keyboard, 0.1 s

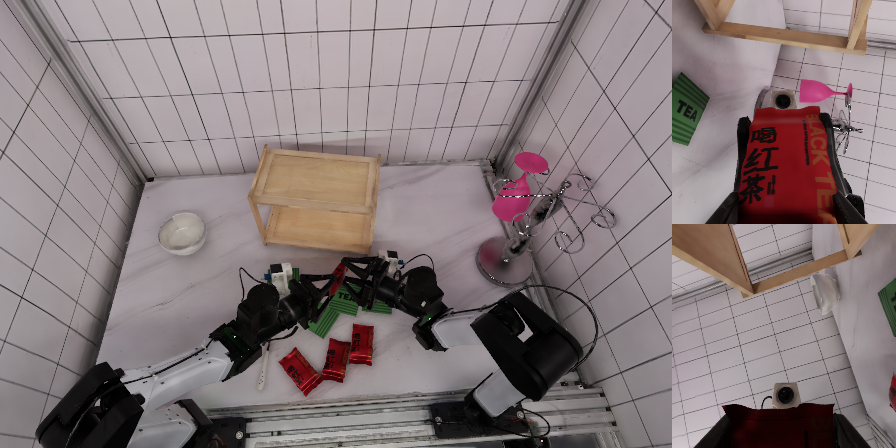R 17 780 400, -88 4 48, -12 94 -30, 56. L -17 765 354, 77 24 59, 11 -96 25, 49. Camera 948, 0 83 56, 100 1 0

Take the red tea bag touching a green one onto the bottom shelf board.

R> d8 f3 s6 l1 z19 L> a1 f1 x13
